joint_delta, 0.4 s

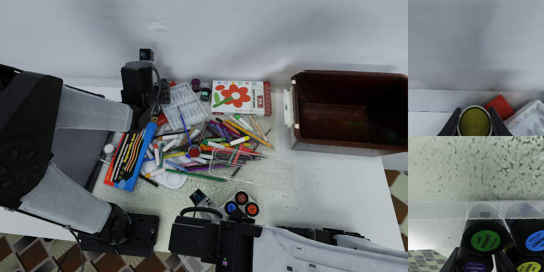R joints 87 83 41 -48 0 42, 10 -32 29, 0 0 -100, 71 -71 0, 41. L joints -9 104 36 32 -10 -5, 424 204 42, 81 4 -58, 4 -100 -2, 33. Camera 50 2 557, 36 8 -93, 8 -100 -5

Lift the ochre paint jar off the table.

R500467474490501501499 L496355466402595388493
